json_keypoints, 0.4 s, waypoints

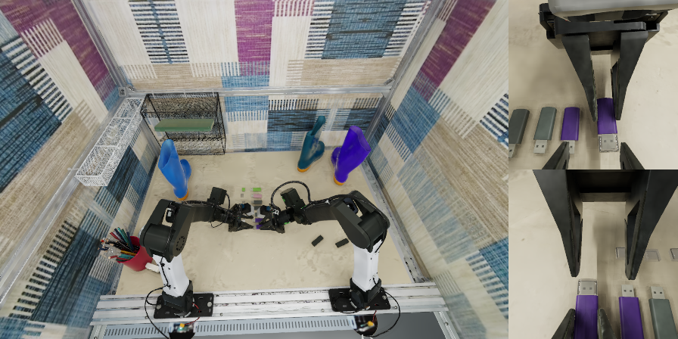R 280 20 32, -5 84 -54, 100 3 -5, 18. L 293 68 46, -1 -86 -51, -100 1 0, 40. Camera -120 53 896, 64 -1 -77, -3 -100 -1
{"right": {"points": [285.8, -80.8, 97.5, 260.8, 19.3, 33.2, 299.1, 20.3, 31.4]}, "left": {"points": [293.8, 170.9, 108.1, 262.5, 68.4, 46.3, 322.5, 67.6, 46.3]}}

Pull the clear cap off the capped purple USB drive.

{"right": {"points": [290.1, -77.4, 97.8, 277.1, 22.5, 31.5, 301.1, 22.4, 31.1]}, "left": {"points": [290.4, 166.6, 95.2, 259.9, 65.7, 30.2, 320.3, 66.0, 29.5]}}
